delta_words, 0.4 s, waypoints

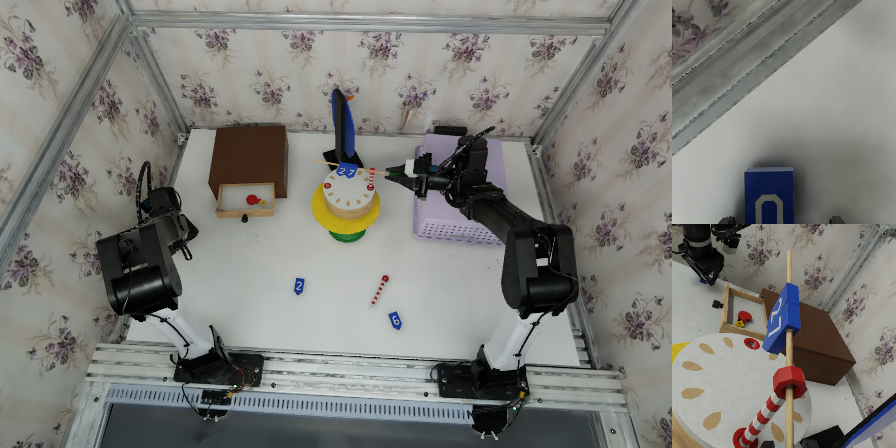R 124 726 558, -96 13 23, 15 -45 88, 11. L -451 931 495, -37 87 33, 67 0 74, 40. Camera 950, -1 86 50, 100 1 0

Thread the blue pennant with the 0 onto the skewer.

R right 0 tipaway 0 close 11 L down 4 near 3 tipright 1 close 1
